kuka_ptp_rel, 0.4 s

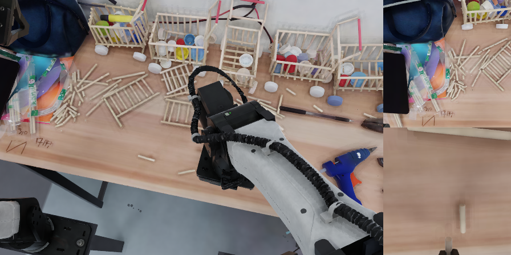R joints 34 84 48 -57 0 37, 177 -109 40, -4 -2 -100, -6 -100 3, 3. L joints 13 77 97 -84 5 12, 274 279 293, 44 1 -90, 0 -100 -1, 94. Camera 20 -75 683, 36 7 -93, 20 -98 0

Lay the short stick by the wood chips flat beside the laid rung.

R: PTP_REL {A1 -0.30, A2 1.53, A3 -2.54, A4 4.35, A5 -0.23, A6 -0.11}
R: GRIP(0.0)
